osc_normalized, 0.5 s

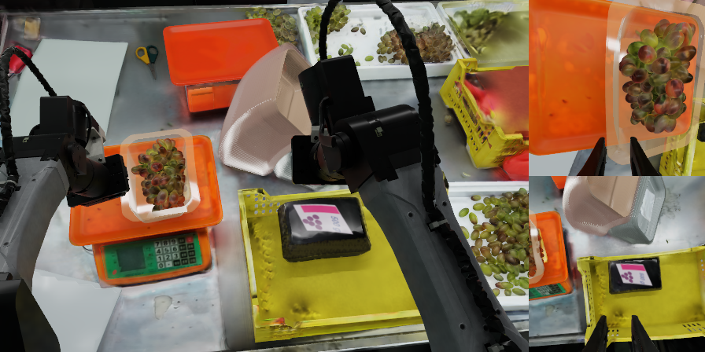R 361 -122 361, 50 0 -87, 0 -100 0, 24. L 407 218 216, 37 -16 -92, 18 -95 24, 24. Camera 7 -1 878, 54 -6 -84, -4 -100 5

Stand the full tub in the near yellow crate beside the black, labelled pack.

[0.000, 0.000, 0.000, 0.000, 0.000, 0.000, 0.49, 0.026, -0.004, -0.058, 0.000, 0.004, -0.002, 0.51]
